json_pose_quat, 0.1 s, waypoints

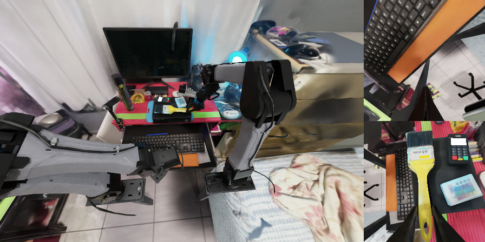R 352 -87 106, 2 57 -82, 99 -14 -7, 32. L 78 77 1, 21 -2 -98, -70 -70 -14, 0. Camera -85 2 570, 60 -8 -79, -9 -100 4
{"right": {"position": [0.352, -0.087, 0.106], "rotation": [0.220, -0.726, -0.619, -0.204], "gripper": 0.032}, "left": {"position": [0.078, 0.077, 0.001], "rotation": [0.033, -0.916, 0.385, -0.102], "gripper": 0.000}}

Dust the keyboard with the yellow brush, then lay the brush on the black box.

{"right": {"position": [0.357, -0.085, 0.086], "rotation": [0.225, -0.724, -0.618, -0.210], "gripper": 0.000}, "left": {"position": [0.065, 0.051, -0.059], "rotation": [0.064, -0.867, 0.481, -0.113]}}
